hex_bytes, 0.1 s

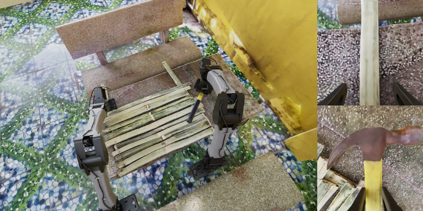R 271 854 522, 12 99 12, 89 -5 -46, 25. L -322 902 454, -17 85 50, 95 -1 33, 72. Camera 927, 0 89 45, 100 0 0

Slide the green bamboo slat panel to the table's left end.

868888825828801769FFF7FB80581080080080036D
